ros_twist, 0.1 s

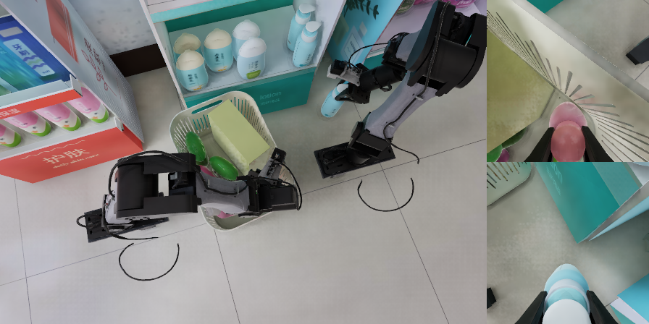R 207 -363 -21, 25 47 -84, 87 -49 -2, 40. L 9 -79 -30, 42 -39 -82, -66 -75 2, 28. Camera -153 43 854, 25 -7 -97, -27 -96 0

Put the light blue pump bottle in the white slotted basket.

right_twist: {linear: {x: 0.001, y: 0.005, z: 0.023}, angular: {x: -0.06, y: -0.05, z: 0.10}}
right_gripper: {position: 0.027}
left_twist: {linear: {x: -0.015, y: -0.005, z: -0.019}, angular: {x: 0.02, y: 0.02, z: -0.05}}
left_gripper: {position: 0.015}
